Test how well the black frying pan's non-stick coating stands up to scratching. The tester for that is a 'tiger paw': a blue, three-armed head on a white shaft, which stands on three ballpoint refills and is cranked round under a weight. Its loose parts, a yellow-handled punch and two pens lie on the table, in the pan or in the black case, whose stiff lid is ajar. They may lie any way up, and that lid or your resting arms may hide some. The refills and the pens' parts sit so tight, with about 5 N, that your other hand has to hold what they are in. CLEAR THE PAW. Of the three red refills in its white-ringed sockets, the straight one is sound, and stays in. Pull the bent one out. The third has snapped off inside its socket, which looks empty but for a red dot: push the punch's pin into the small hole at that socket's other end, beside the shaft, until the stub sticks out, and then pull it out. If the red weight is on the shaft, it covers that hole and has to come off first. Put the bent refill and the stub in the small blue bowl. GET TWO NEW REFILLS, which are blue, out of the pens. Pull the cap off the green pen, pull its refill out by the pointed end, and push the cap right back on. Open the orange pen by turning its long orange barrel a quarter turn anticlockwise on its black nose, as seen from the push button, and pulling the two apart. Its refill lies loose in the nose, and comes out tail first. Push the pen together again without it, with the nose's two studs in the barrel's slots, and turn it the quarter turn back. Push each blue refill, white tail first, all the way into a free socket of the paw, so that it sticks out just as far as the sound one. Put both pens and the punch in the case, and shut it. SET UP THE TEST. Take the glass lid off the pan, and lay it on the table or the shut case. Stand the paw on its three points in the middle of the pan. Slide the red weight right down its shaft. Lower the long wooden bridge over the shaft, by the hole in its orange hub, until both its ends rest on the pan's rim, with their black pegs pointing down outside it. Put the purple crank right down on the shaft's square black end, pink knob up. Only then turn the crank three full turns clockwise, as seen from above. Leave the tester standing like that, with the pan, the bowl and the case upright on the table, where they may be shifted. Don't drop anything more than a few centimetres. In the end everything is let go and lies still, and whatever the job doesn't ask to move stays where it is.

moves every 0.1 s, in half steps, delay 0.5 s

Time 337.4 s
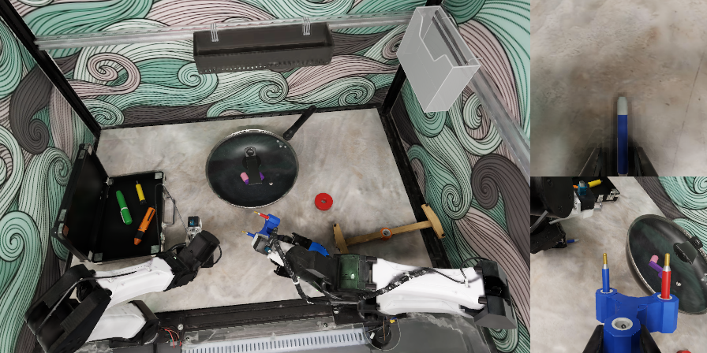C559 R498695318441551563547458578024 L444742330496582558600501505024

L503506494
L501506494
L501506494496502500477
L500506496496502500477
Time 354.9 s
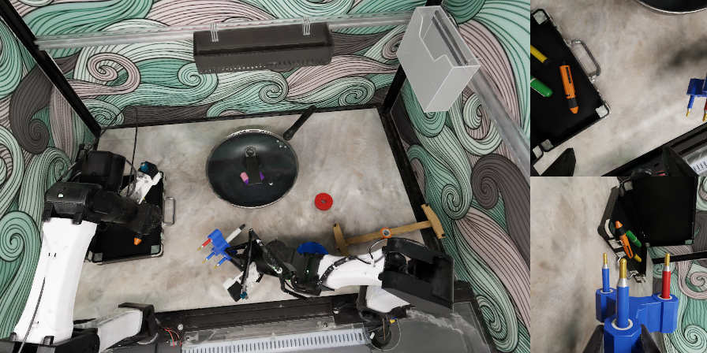C559 R471711314413537532476411539024 L421677330510594533593503463065

R538520499520496476490 L453478538516496501500
R540524497520494474490 L448474540518494502500
R545526496523492470490 L432468546520490502500
R539520495520494476490 L451474538516494501500
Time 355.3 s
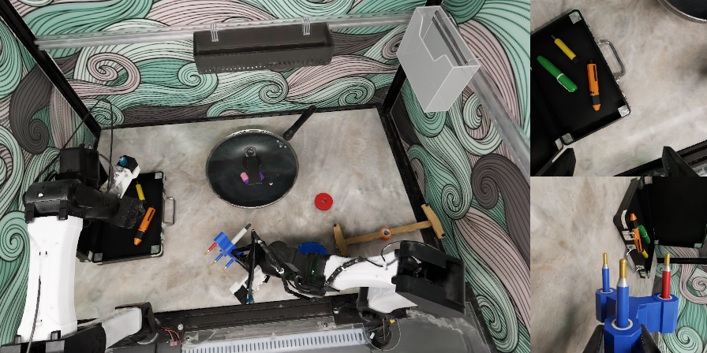C559 R475713314417544533465411530024 L409676333504593538596507472065

R539522495520494474490 L452478540516494501500
R541526493522494472490 L446478542518492500500
R547526496525494468490 L432476548520488500500
R540522497518496475490 L446480540518492502500
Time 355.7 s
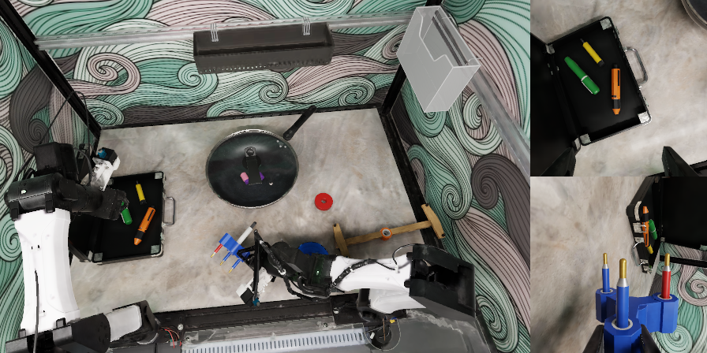C559 R480715314421550536455413520024 L398672339498590544598511481065

R540522499518496473490 L450492544518494502500
R542524500521494472490 L444500543520492502500
R547526496523494470490 L427510550522488502500
R538520497518496475490 L446512542516492501500
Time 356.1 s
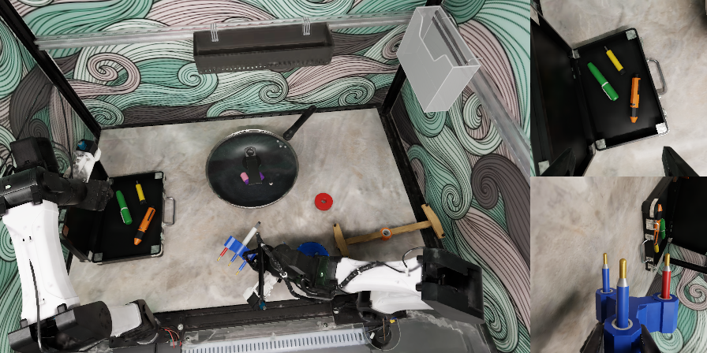C559 R484716313426554539445417510024 L388670343494587549599513490065

R534518499514496481490 L458524541514496501500
R528518502512498483490 L465526537514496501500
R526516502509498487490 L463530533514496501500
R522514502509498489490 L463526531512494501500
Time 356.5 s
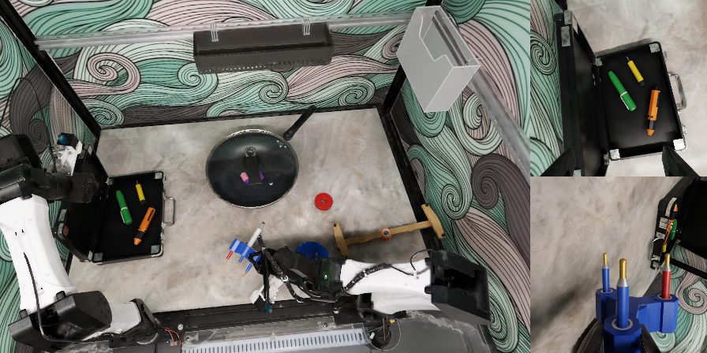C559 R487718313430558542438422503024 L379669347489583554599515498065

R520512500507498489490 L469520529512496499500
R518510500507498491490 L476518526512496499500
R516510499505498492490 L480518522510498499500
R514508499504500494490 L484518521508498499500
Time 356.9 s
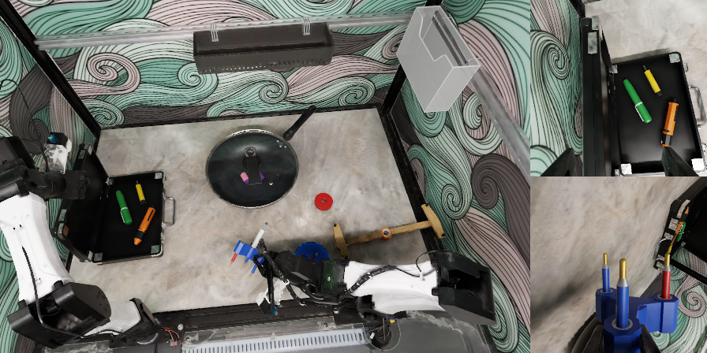C559 R490719313433560544433426498024 L373673351485581557599517502065

R514506499503500494490 L484516519508498497500
R512508499 L487520517506498497500
R510506501 L487522515506498497500
R506506501 L491518513506500497500
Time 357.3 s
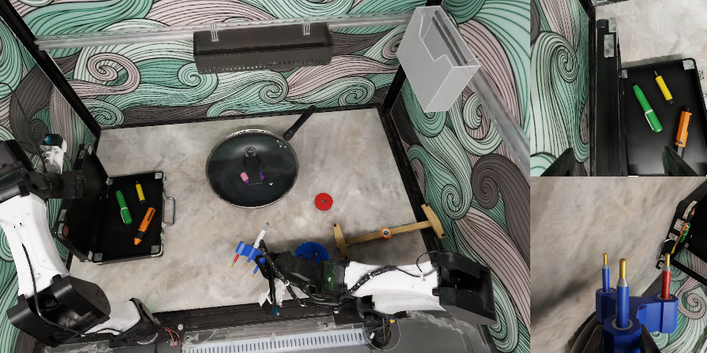C559 R491720313434561544431428496024 L369676353482579559598518506065

R504504500 L495514512504500496500
L497508512
L499510510
L501508510
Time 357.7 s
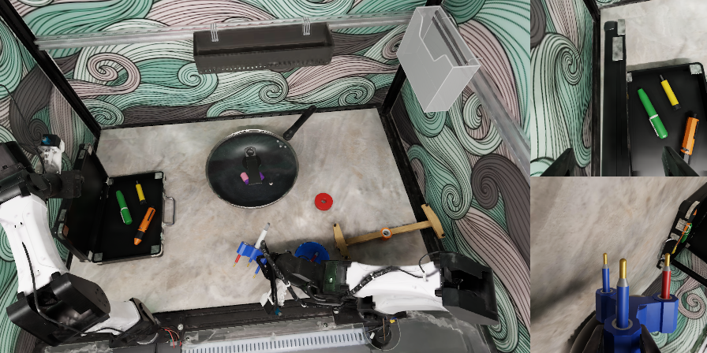C559 R492720312435561545430429495024 L366677355481578560598518508065

L501506508
L501506506
L502508504
L500506502
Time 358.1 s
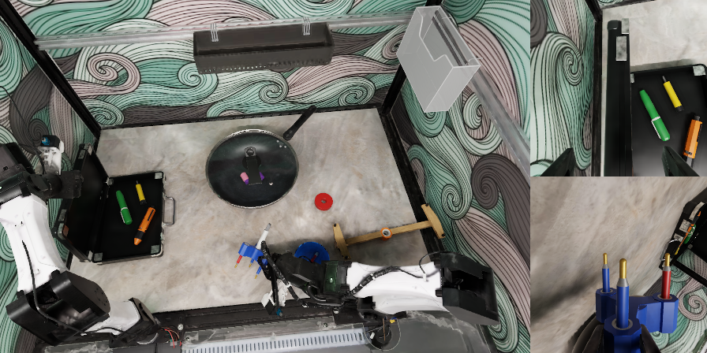C559 R493721312436562545429430495024 L366678355480577560598518509065

hold
hold
hold
hold
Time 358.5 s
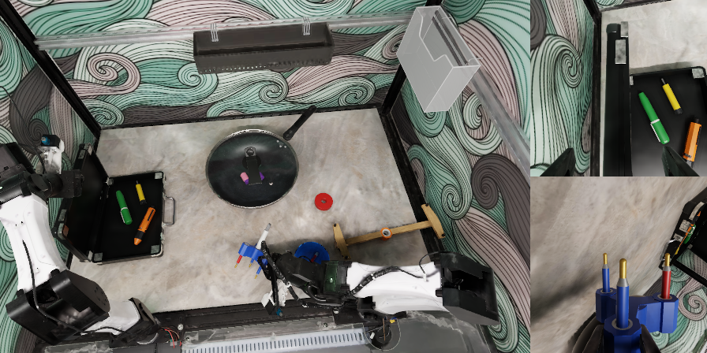C559 R493721312436562545429430495024 L366679356482577562598517508065

L500508504
L497514510
L494528522
L493534532
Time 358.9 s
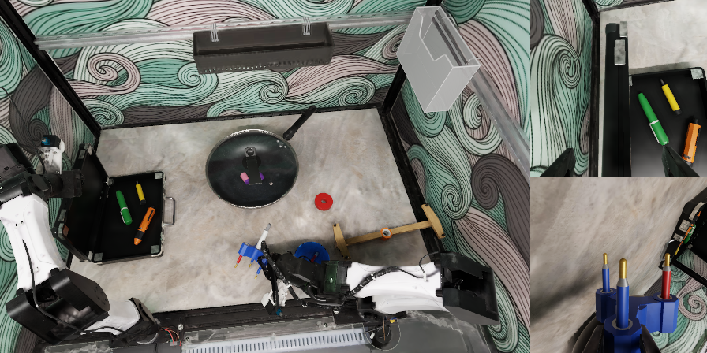C559 R493721312436562545429430495024 L366679356482577562598516508065

L491532531
L491524529
L494516526
L494512524504500504500
L494512520
L494512518
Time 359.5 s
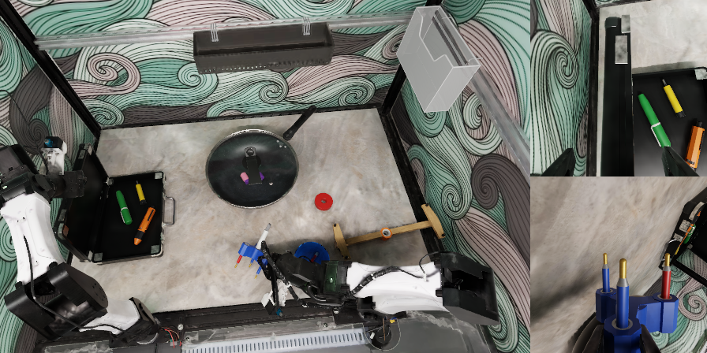C559 R493721312436562545429430495024 L364685359483578561599515509065

L497508514
L499508514
L499510514
L499512514
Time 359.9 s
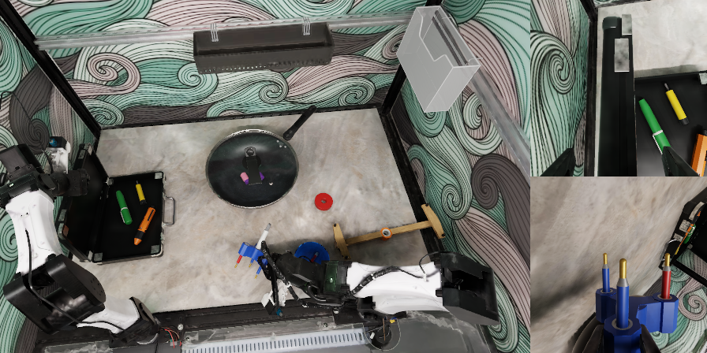C559 R493721312436562545429430495024 L363688362483577562599515509065

L499510510
L499504506
hold
hold
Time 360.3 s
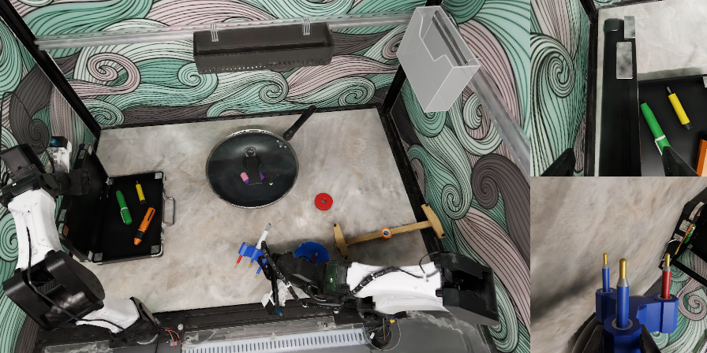C559 R493721312436562545429430495024 L363690364483576562599515509065

hold
L500500502498498504460
L500500500498498504460
L498500500500498504460
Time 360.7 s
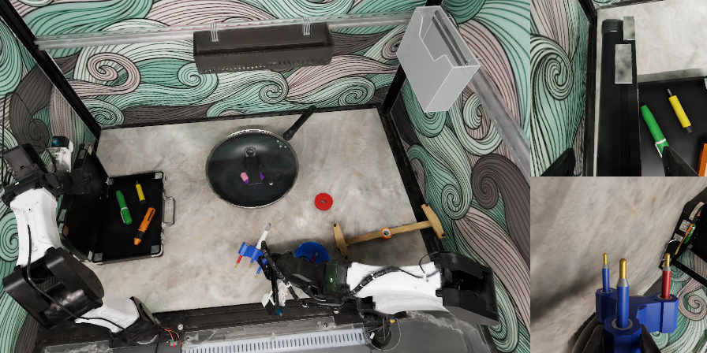C559 R493721312436562545429430495024 L363690365483576562599515509065

L500500500500500502472
L500500500500500500473
L502500500500502500473
hold
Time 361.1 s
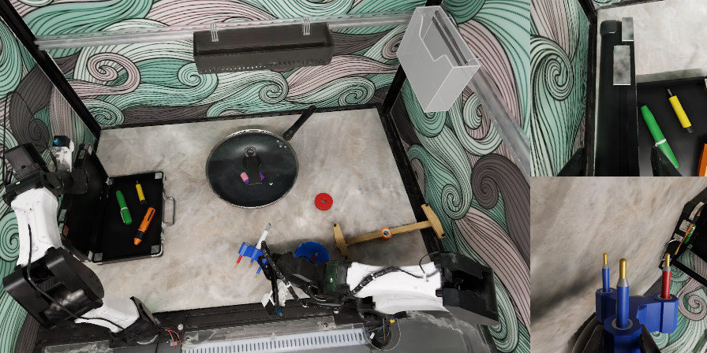C559 R493721312436562545429430495024 L363690365482576562598516509028

hold
hold
hold
L508500501499500506490
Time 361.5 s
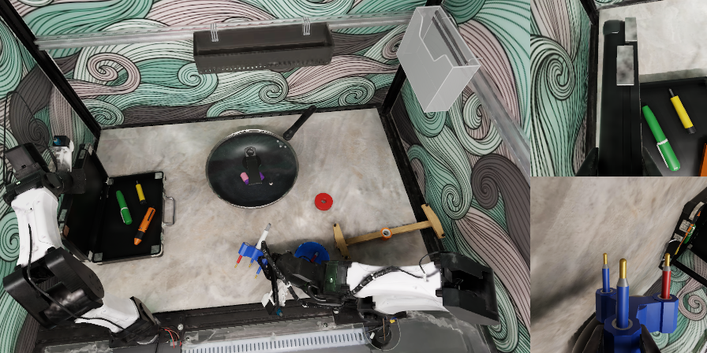C559 R493720312435562545429430495024 L363690365482576562598516509028

L514502501499500510490
L534506503498500522490
L546508502497500530490
L556514503497498538490
L558518503497498540490
L560522505496498542490
L558526503496498542490
L554530503496496542490
L552534500497496540490
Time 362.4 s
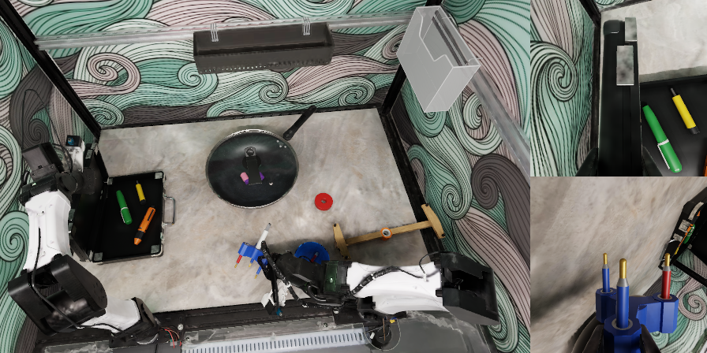C559 R493720312435562545429429495024 L371692366468573561594534509028

L546538500497496540490
L540538499495496536490
L528532500496496528490
L520528500496496522490
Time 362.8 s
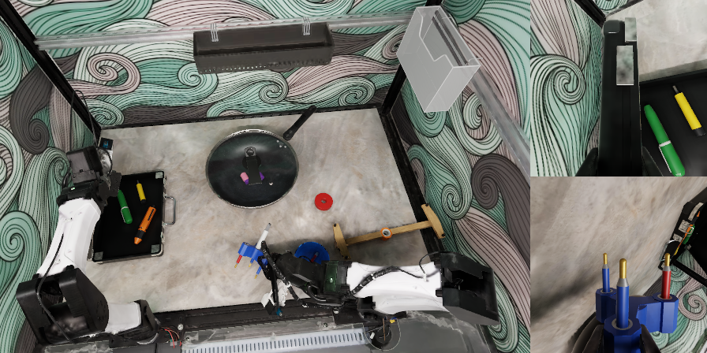C559 R493720312435562545429429495024 L381695367452564560583556508028

L514528499496496520490
L512526499497496516490
L510524499497498514490
L508524499497498512490
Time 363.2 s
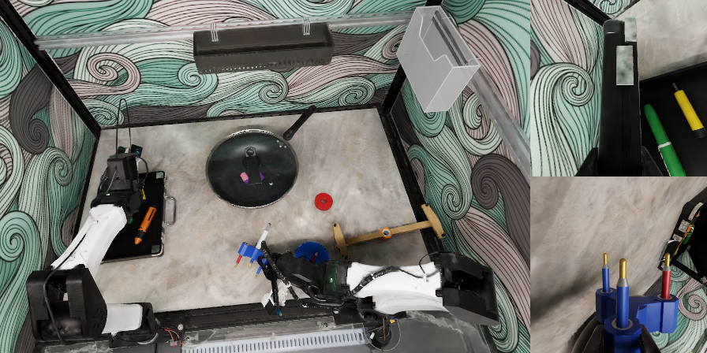C559 R493720312435562545429429495024 L388700368441555559572569507028

L504520498497498510490
L504520498497498508490
L504520498497498508490
L504520498497498508490
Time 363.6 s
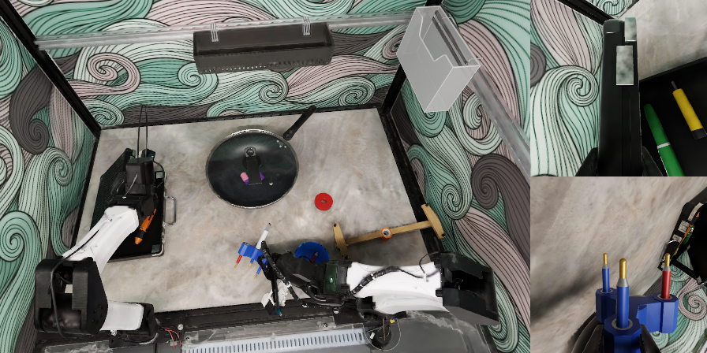C559 R493720312435562545429429495024 L391702368436549559565576507028

L500518498497498506490
L496514498
L494512497
L494510497
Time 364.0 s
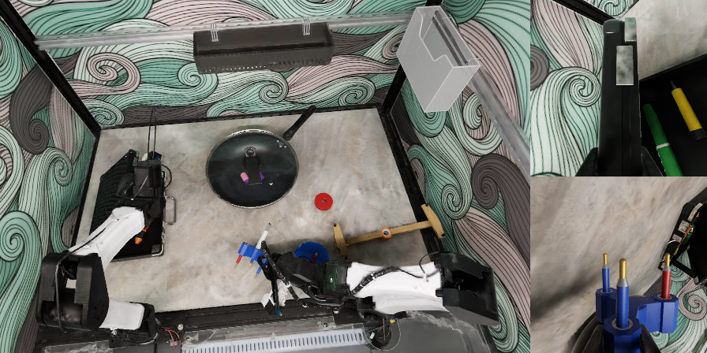C559 R493720312435562545429429495024 L393704368433545559560580506028

L494510499
L496510500
L496510500
L498508498
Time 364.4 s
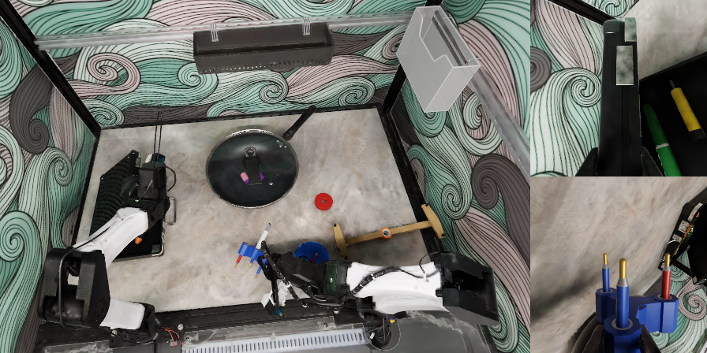C559 R493720312435562545429429495024 L394705368432544559558581506028

L498508498
L498508498
L498508498498500498540
L498508498498500498540
L498506498498500498540
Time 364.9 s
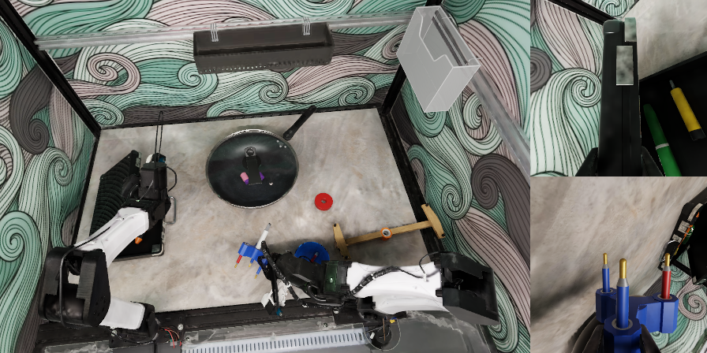C559 R493720312435562545429429495024 L394705368432544559558582506028

L500492502502500498528
L500484502504498500523
L500484502504498500511
L500484502
L500482504
L500482504
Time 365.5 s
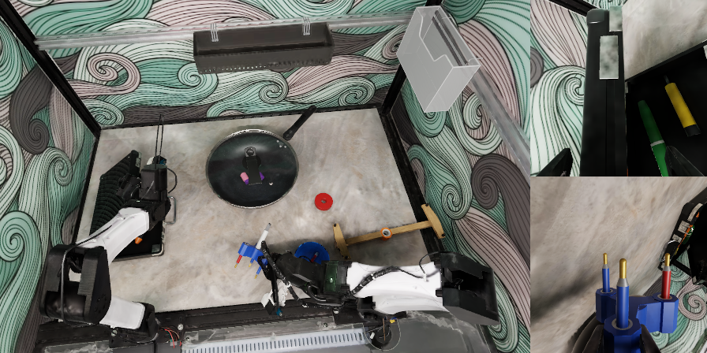C559 R493720312435562545429429495024 L394708368433546558559581504082

L500482504
L500484504
L500488502
L500492500500500502500
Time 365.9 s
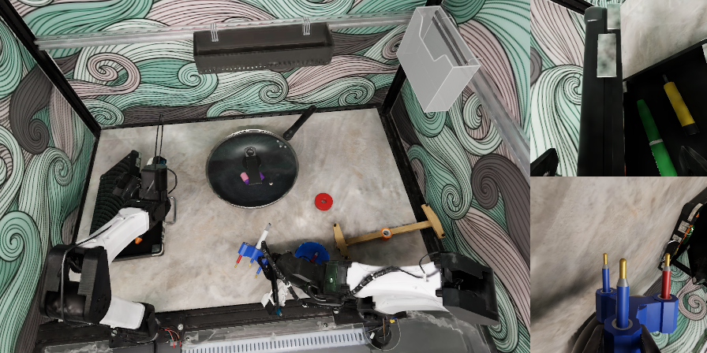C559 R493720312435562545429429495024 L394708367433547557559581504092

L504504496488500501500
L510518495478502500500
L519536494464502499500
L525560488450504500500
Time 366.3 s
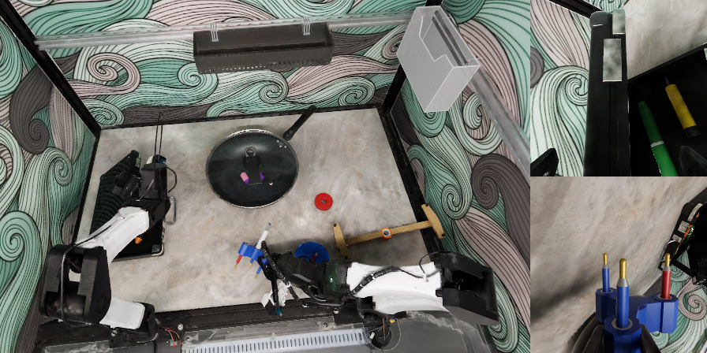C559 R493720312435562545429429495024 L394707368432546558559581505092

L530580482438504499500
L530590474432504498500
L535586471435506488500
L537584467439506481500
